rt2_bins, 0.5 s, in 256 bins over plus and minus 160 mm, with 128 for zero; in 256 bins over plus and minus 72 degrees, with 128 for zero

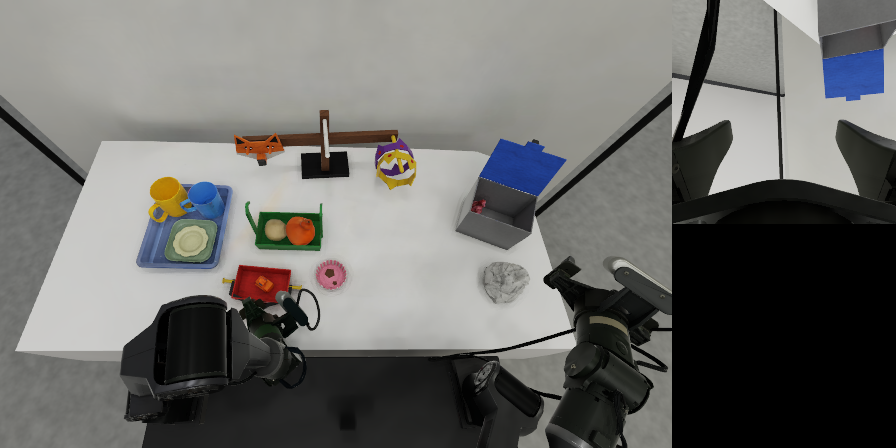R 168 -444 328, 67 -56 -49, 65 76 4, 98. L 159 181 63, 54 38 -75, 62 41 66, 55. Camera -4 5 859, 46 -1 -89, 2 -100 2

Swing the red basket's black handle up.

0 128 128 128 128 128 128 1 128 128 127 129 128 128 113
